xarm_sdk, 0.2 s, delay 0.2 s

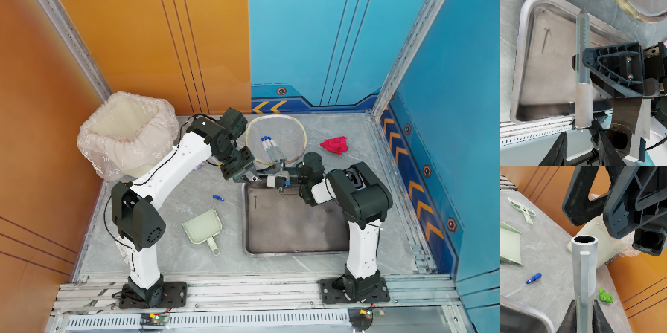R 345 -24 149, 8 100 -1, 72 -5 70, 14. L 297 -6 213, -8 -51 -86, 40 -80 44, 30. Camera -120 -8 912, 55 1 -84, -2 -100 -2
right.set_servo_cartesian([345.0, -23.6, 149.5, 90.8, -45.9, 174.5])
right.set_gripper_position(130)
left.set_servo_cartesian([296.8, -5.9, 212.5, 152.8, 15.3, 18.7])
left.set_gripper_position(274)

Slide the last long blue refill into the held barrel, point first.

right.set_servo_cartesian([342.1, -12.1, 149.5, 90.6, -51.9, 170.7])
right.set_gripper_position(0)
left.set_servo_cartesian([297.7, 6.4, 231.4, 153.3, 14.9, 19.1])
left.set_gripper_position(277)
